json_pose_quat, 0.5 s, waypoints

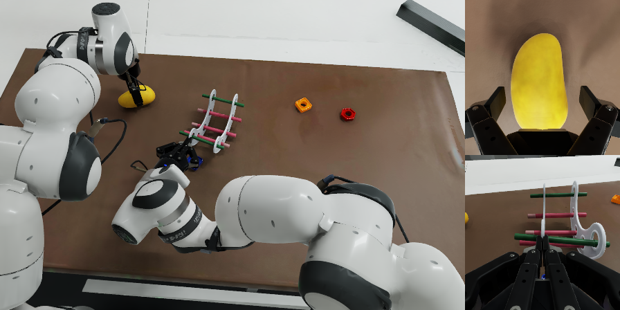R 512 147 95, 91 -26 -31, -27 -96 1, 4. L 720 355 31, 0 2 -100, 90 43 1, 88. Camera 14 -5 929, 48 2 -87, 6 -100 1
{"right": {"position": [0.512, 0.147, 0.095], "rotation": [0.082, 0.803, -0.108, 0.580], "gripper": 0.004}, "left": {"position": [0.720, 0.355, 0.031], "rotation": [0.005, -0.535, -0.845, -0.007], "gripper": 0.088}}

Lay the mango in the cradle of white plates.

{"right": {"position": [0.512, 0.147, 0.094], "rotation": [0.082, 0.803, -0.108, 0.581], "gripper": 0.000}, "left": {"position": [0.716, 0.353, 0.033], "rotation": [-0.001, -0.536, -0.844, -0.001], "gripper": 0.087}}
